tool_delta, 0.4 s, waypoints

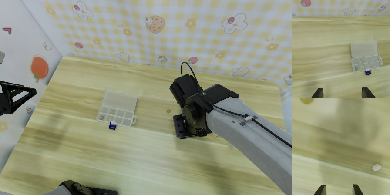R 107 553 129, 0 100 1, 99 0 11, 33. L -341 363 198, 40 72 57, 91 -22 -35, 49. Camera 615, -5 91 42, 100 6 0

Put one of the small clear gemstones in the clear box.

R451632507500499496501 L500500500500500500499
